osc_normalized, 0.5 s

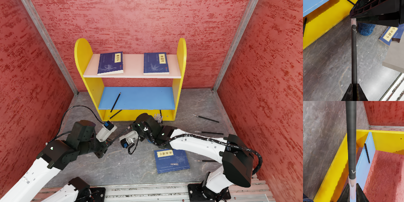R 273 69 213, 58 62 -52, 37 37 85, 10. L 183 164 220, 47 -46 -76, -69 -72 1, 7. Camera -125 -22 855, 66 -2 -75, -3 -100 0

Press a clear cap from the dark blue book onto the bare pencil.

[-0.043, 0.045, 0.001, 0.000, 0.000, 0.000, 1.00, 0.002, -0.001, -0.003, 0.000, 0.000, 0.000, 1.00]
